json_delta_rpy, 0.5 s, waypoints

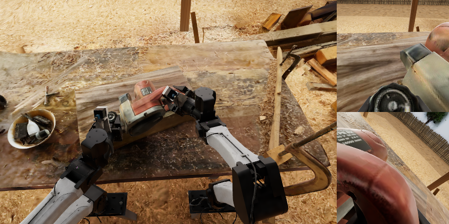R 373 -66 226, 75 63 -23, 64 -58 51, 60. L 275 166 211, 97 -1 -25, -1 -100 -1, 50. Camera -101 -49 826, 54 -1 -84, -3 -100 -1

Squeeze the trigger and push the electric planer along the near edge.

{"right": {"position": {"x": -23.5, "y": 35.6, "z": -20.6}, "rotation": {"roll": 0.1, "pitch": 2.8, "yaw": 5.8}, "grip": 0.56}, "left": {"position": {"x": -8.0, "y": 47.7, "z": -8.8}, "rotation": {"roll": 3.3, "pitch": -0.1, "yaw": 7.5}, "grip": 0.08}}
